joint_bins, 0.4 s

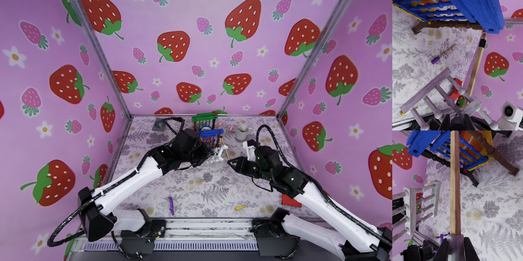R joints 40 50 50 -34 -8 53, 214 -96 251, 54 64 -56, 10 -70 -71, 15. L joints -47 75 72 -34 7 -84, 250 0 281, 43 -68 -60, 32 -50 80, 14. Camera -124 55 882, 64 0 -77, 0 -100 -1

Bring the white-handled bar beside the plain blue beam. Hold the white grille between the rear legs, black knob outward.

128 128 128 129 127 127 0 128 128 128 128 128 128 0
